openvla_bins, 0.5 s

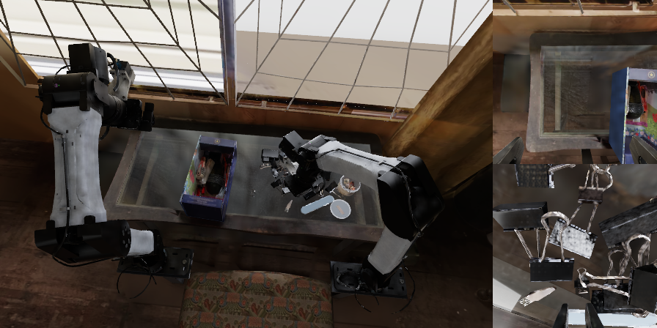R 171 90 905, 0 51 86, 88 -40 24, 17. L -283 -111 700, 1 2 100, 100 9 -2, 95. Camera 867, 2 -50 -87

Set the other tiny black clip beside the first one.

129 128 129 128 128 128 45 128 128 128 128 128 128 255
